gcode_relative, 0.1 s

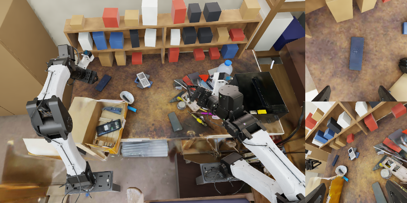R 293 -186 270, 82 36 -44, 2 -78 -62, 95. L 496 310 144, 41 -21 -89, -43 -90 1, 75. Camera -86 19 914, 47 -3 -88, -7 -100 -1

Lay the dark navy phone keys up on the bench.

T1 G91 G1 X0.9 Y8.6 Z-1.8 A2.1 B-0.7 C0.5 S94.6
T2 G91 G1 X3.5 Y-0.9 Z-12.4 A-0.1 B-0.3 C-0.3 S73.9
